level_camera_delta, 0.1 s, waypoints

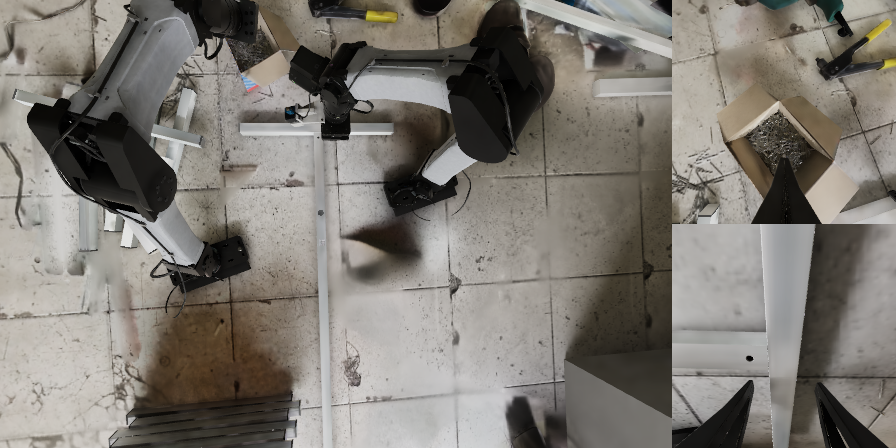R 43 677 254, -1 100 1, -4 -1 100, 65. L -152 567 430, 13 83 54, 97 0 -24, 1. Camera 708, 8 100 -1, 100 -8 0

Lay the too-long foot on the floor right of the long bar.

R496514499498501498499 L500500500500499501499
